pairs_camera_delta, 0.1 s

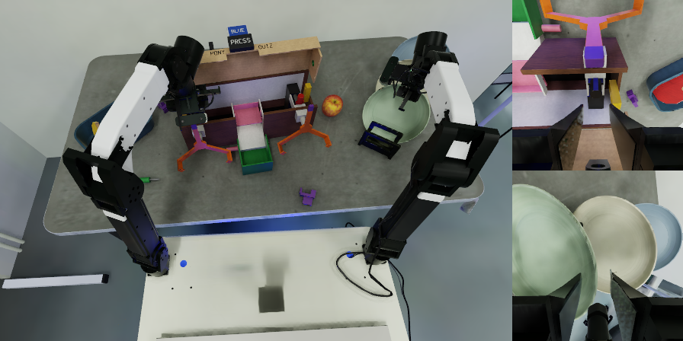R 465 -253 847, 32 -9 94, 40 -89 -22, 30. L -179 -179 780, -6 11 99, -98 16 -8, 30. Camera 819, -1 -47 -88

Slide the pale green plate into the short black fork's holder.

R: position x=+1 y=+0 z=+2 rotation rx=-0.3 ry=+0.0 rz=+0.0 grip=-5 | L: position x=+0 y=+0 z=+0 grip=-1
